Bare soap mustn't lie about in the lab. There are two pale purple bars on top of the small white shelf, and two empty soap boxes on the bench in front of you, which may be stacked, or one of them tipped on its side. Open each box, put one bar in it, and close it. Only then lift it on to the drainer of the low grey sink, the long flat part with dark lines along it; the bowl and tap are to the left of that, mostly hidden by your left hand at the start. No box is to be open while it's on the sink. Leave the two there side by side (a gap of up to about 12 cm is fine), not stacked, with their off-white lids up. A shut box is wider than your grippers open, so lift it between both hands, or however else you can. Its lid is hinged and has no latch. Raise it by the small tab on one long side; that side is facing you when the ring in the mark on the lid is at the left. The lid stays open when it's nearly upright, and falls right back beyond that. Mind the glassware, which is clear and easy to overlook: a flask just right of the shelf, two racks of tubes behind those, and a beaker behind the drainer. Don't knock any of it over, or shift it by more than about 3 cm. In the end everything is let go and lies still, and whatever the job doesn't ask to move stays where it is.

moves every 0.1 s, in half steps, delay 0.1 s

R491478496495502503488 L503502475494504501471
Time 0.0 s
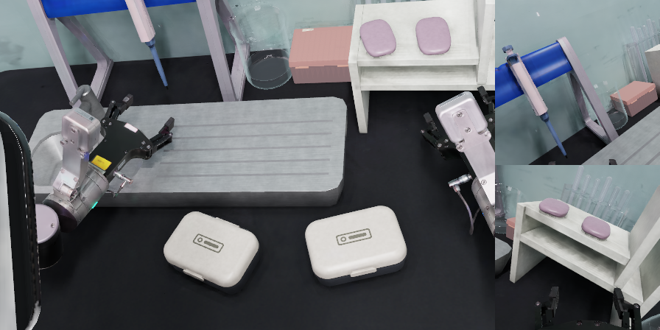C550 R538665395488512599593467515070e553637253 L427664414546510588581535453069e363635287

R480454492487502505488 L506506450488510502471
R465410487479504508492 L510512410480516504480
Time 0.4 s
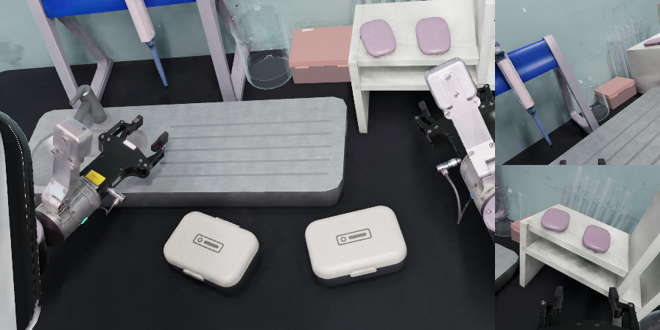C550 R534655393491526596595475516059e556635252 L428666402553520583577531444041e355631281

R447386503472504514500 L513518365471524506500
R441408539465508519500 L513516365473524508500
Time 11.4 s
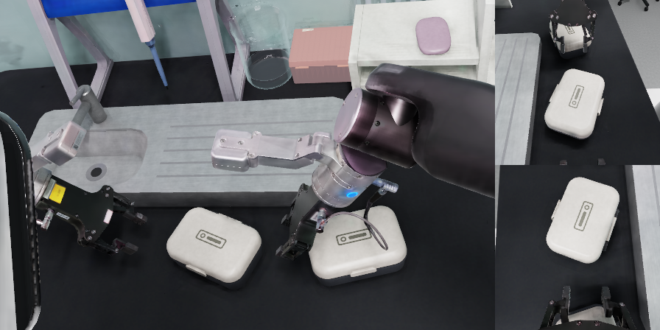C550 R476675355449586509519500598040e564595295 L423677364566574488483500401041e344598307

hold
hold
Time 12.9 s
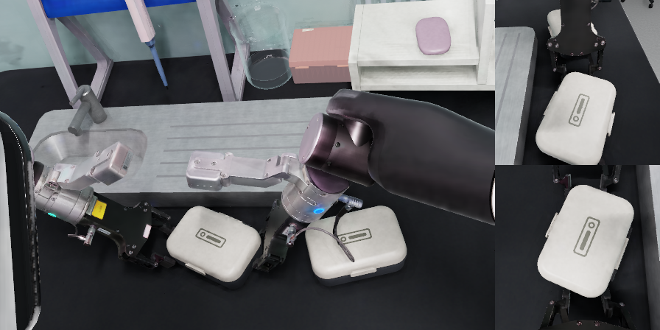C550 R466685357449586508517501599040e555601301 L433687364566574489484500401041e350605311

R490494502 L511498494
R490494502 L511498492
R490494502 L511498492
R492494502 L511498492
R492494502 L511498492
R491468504 L511472496
R489442506 L512446498
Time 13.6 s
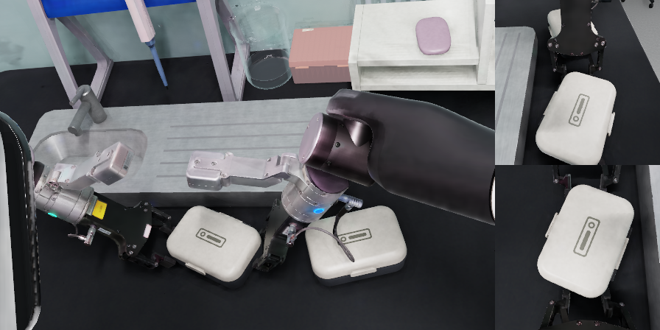C550 R466685357449586508517501599040e555601301 L434687363566575489484500401041e350604311

R487414517 L509418506
R486402521 L510406510
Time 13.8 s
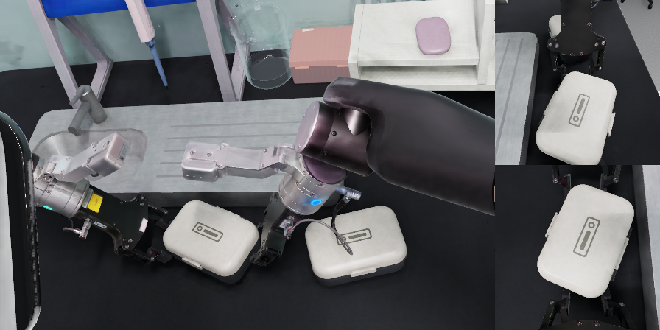C550 R466679357450586507517502598040e556598302 L433682364565575489484499401041e348602310

R482420553 L504424540501500496500
R478442580505496503500 L500446567
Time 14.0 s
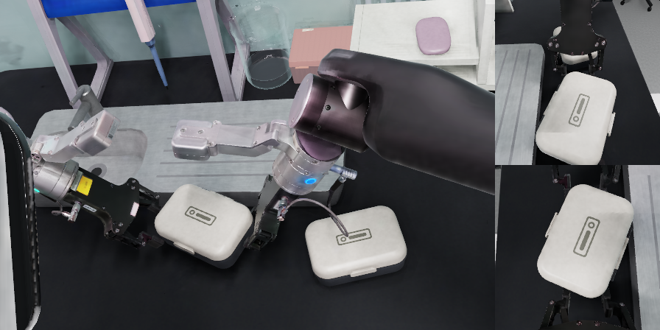C550 R465671360450586507517502598040e556595303 L433674366565575489485499401041e348600311

R473468606504496501500 L497472593499498496500
R470482623504496501500 L496486609
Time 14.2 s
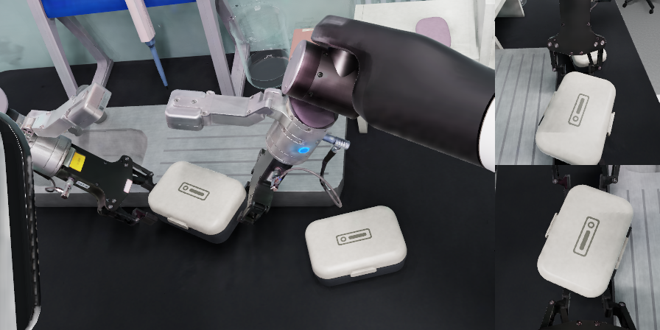C550 R464667368449586507516502599040e551593307 L431670374566574490486499401041e351600314

R468492623 L494492611502498498500
R469492619504496501500 L496492609
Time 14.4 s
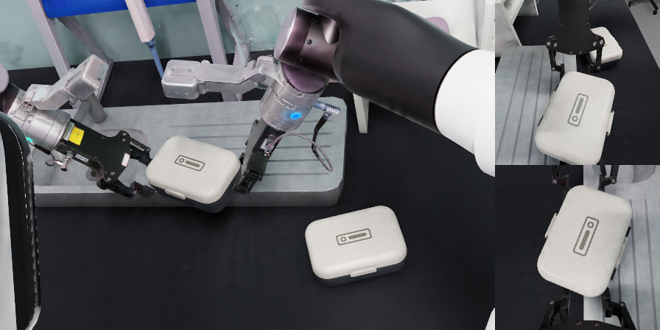C550 R462666380449586506515502599040e541592313 L429669386566574490486499401041e357601320

R474502583 L499502576500498498500
R478512552 L505510546e559488539
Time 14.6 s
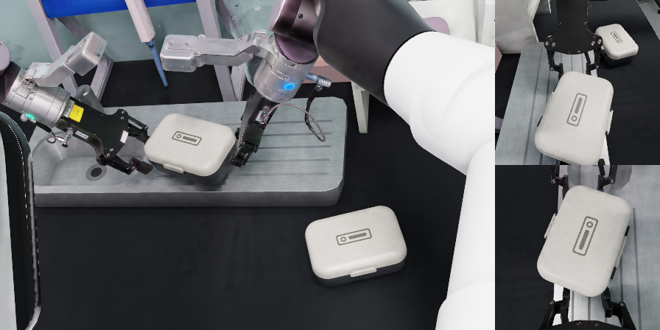C550 R461666391449586507514501599040e530592317 L428669396567574492488500401041e365601326

R482524520 L510522516e537492523
R484528503 L511526504
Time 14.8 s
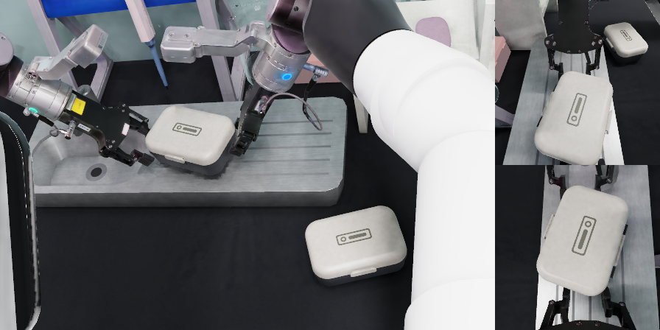C550 R460668395449586507514500599040e522592318 L427671399567574492489499401041e370600329

R487518495 L516514497
R487504497 L515502495
